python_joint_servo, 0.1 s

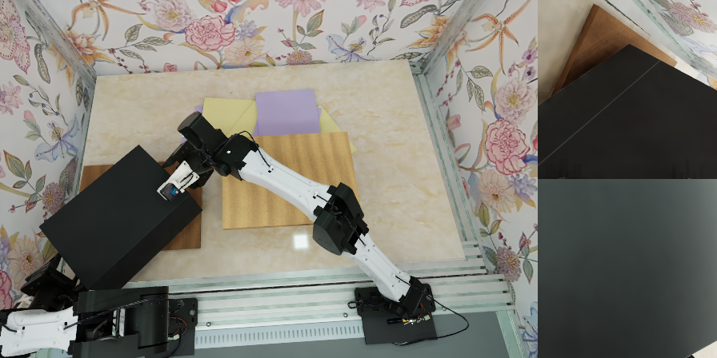R joints 51 144 137 -38 -27 -84, 338 247 132, 4 77 -63, 54 52 66, 51. L joints 92 64 37 -56 51 -33, 123 485 114, 78 12 -61, 50 48 73, 59. Camera 18 22 857, 37 -2 -93, -6 -100 0
right.servo_j([0.897, 2.517, 2.390, -0.660, -0.466, -1.460])
right.gripper.move(0.051)
left.servo_j([1.602, 1.111, 0.649, -0.973, 0.897, -0.584])
left.gripper.move(0.059)

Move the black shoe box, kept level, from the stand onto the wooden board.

right.servo_j([0.952, 2.537, 2.377, -0.569, -0.501, -1.465])
right.gripper.move(0.050)
left.servo_j([1.547, 1.122, 0.545, -0.983, 1.079, -0.612])
left.gripper.move(0.058)
